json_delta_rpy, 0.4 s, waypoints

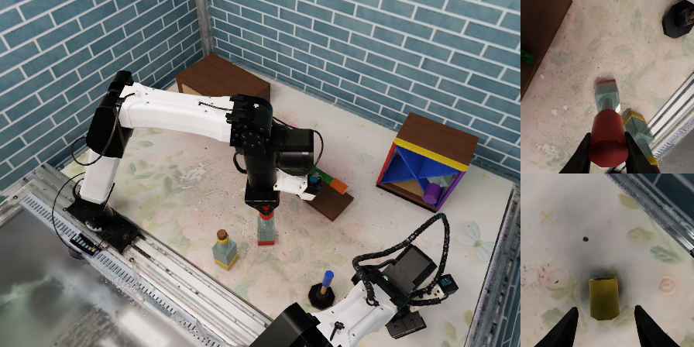R 206 -404 46, 39 -35 -86, -67 -75 0, 58. L 203 -60 156, 5 -8 -100, -87 -49 0, 33. Camera -164 -296 817, 51 35 -78, 57 -82 0

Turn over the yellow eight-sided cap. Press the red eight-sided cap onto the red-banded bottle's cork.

{"right": {"position": {"x": 6.4, "y": -0.1, "z": -12.0}, "rotation": {"roll": 0.6, "pitch": -0.8, "yaw": 1.9}, "grip": 0.63}, "left": {"position": {"x": -5.3, "y": 9.0, "z": -31.7}, "rotation": {"roll": 4.7, "pitch": 2.7, "yaw": 0.2}, "grip": 0.16}}
